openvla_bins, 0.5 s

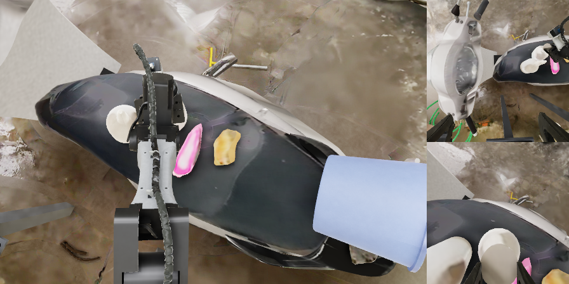R -121 -102 898, -8 -42 90, 99 -12 3, 37. L -404 -107 499, 11 -32 94, 87 48 6, 93. Camera 1853, 13 -11 -99

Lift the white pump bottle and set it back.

131 132 107 129 128 128 172 128 128 128 128 128 128 255
